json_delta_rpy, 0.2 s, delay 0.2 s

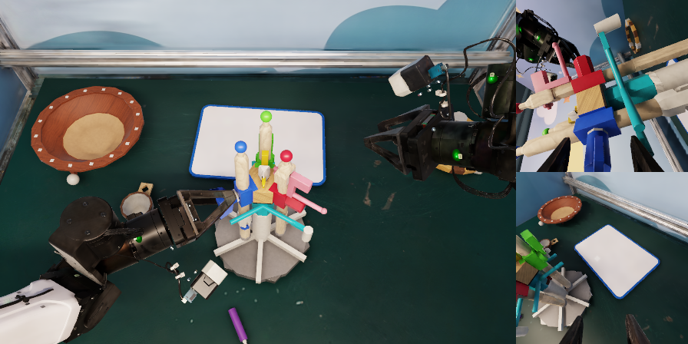R 361 -183 254, 55 64 -54, 72 -69 -9, 37. L 276 54 203, 45 -89 -1, 33 17 -93, 58. Camera 4 10 703, 54 -1 -84, -1 -100 1

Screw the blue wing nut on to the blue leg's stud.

{"right": {"grip": 0.39}, "left": {"position": {"x": 0.2, "y": -0.1, "z": 1.3}, "rotation": {"roll": -9.3, "pitch": 17.8, "yaw": -1.3}}}
